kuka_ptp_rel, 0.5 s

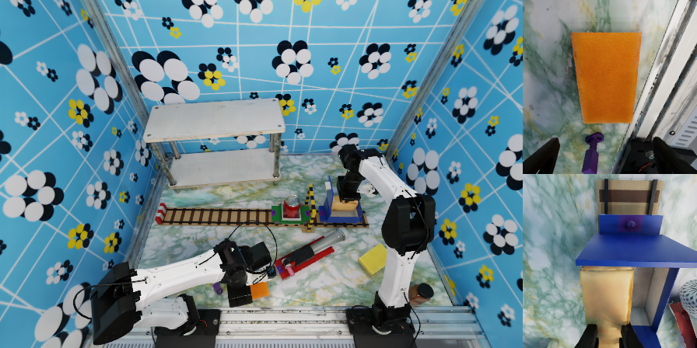R joints 8 118 103 -75 0 99, 394 -249 112, 2 1 -100, -100 2 -2, 20. L joints -62 72 47 -64 -1 16, 90 139 79, 1 0 -100, -98 -21 -1, 88. Camera -115 62 894, 64 1 -77, 0 -100 -1

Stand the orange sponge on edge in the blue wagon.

R: PTP_REL {A1 0.07, A2 -0.05, A3 0.18, A4 0.03, A5 -0.11, A6 0.05}
R: GRIP(13.2)
L: GRIP(88.8)
